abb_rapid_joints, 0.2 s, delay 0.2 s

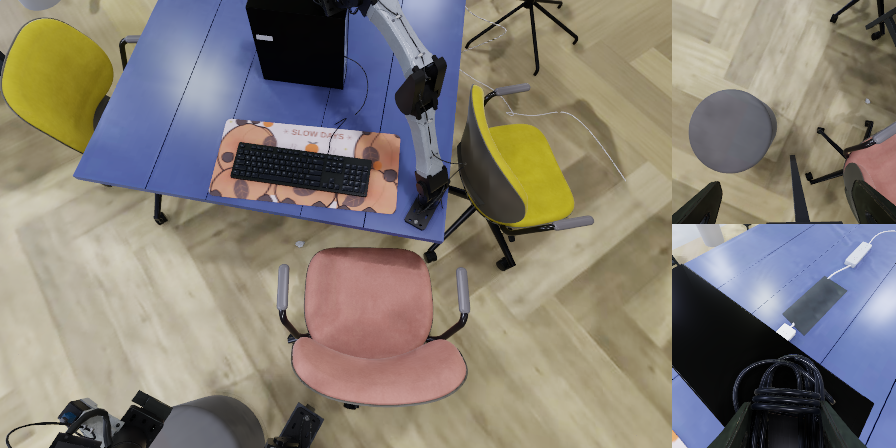R joints -25 122 141 -57 4 2, 507 -648 324, 68 -39 -61, -49 -87 2, 46. L joints 12 78 97 -83 5 12, 279 443 296, 46 0 -89, -2 -100 -1, 92. Camera 9 154 1074, 18 -30 -94, -86 -51 0
T_ROB_R: MoveAbsJ [-24.8,122.3,141.4,-57.0,4.0,1.7], vmax, fine, tool0;
T_ROB_R: g_MoveTo 46.2;
T_ROB_L: MoveAbsJ [11.7,77.6,97.4,-82.9,5.4,11.9], vmax, fine, tool0;
T_ROB_L: g_MoveTo 92.2;

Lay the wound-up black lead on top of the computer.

T_ROB_R: MoveAbsJ [-25.1,122.9,141.3,-54.3,0.2,0.2], vmax, fine, tool0;
T_ROB_R: g_MoveTo 1.5;
